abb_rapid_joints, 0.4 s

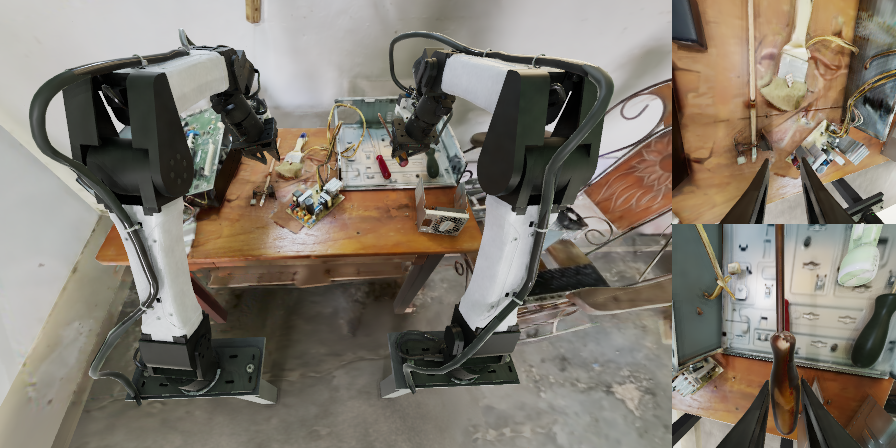R joints 3 118 100 -57 -7 -3, 457 -186 107, 26 15 -95, 13 -98 -12, 29. L joints -6 122 106 -64 16 -8, 449 137 103, 16 -28 -95, -2 -96 28, 29. Camera -81 5 560, 58 -4 -81, -4 -100 2
T_ROB_R: MoveAbsJ [2.5,117.8,100.4,-57.5,-7.4,-2.5], vmax, fine, tool0;
T_ROB_R: g_MoveTo 29.1;
T_ROB_L: MoveAbsJ [-6.4,122.0,106.3,-63.5,15.6,-7.6], vmax, fine, tool0;
T_ROB_L: g_MoveTo 28.9;

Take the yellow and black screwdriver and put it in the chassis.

T_ROB_R: MoveAbsJ [-0.4,126.6,104.4,-51.7,-3.4,-9.5], vmax, fine, tool0;
T_ROB_R: g_MoveTo 0.0;
T_ROB_L: MoveAbsJ [-8.3,125.8,108.9,-64.3,2.1,-4.1], vmax, fine, tool0;
T_ROB_L: g_MoveTo 23.7;
